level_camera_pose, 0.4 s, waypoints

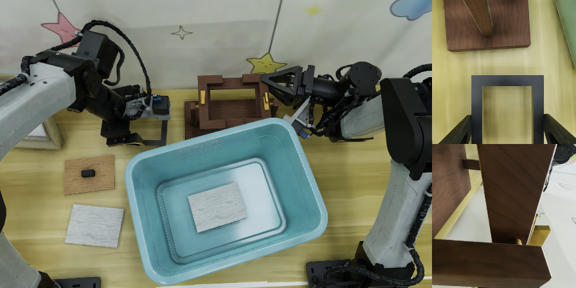R 127 623 359, -98 -1 19, -1 -100 -10, 20. L -144 675 272, 43 90 -2, -1 -2 -100, 79. Camera 726, 3 95 33, 100 -3 0
R532656340402499519499400490020 L464669318543590498499498400079

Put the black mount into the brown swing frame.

R532655340402499519499401488010 L474642321543590503505501400060
